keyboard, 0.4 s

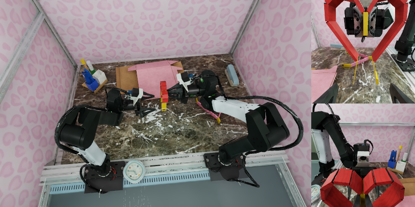R 32 610 428, -100 0 -9, -9 0 100, 5. L -32 688 424, 100 1 9, 9 -2 -100, 75. Camera 869, -2 85 52, 100 3 0

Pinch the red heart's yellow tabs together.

R> r1 x5 L> d19 r11 w5 i1 l1 x1
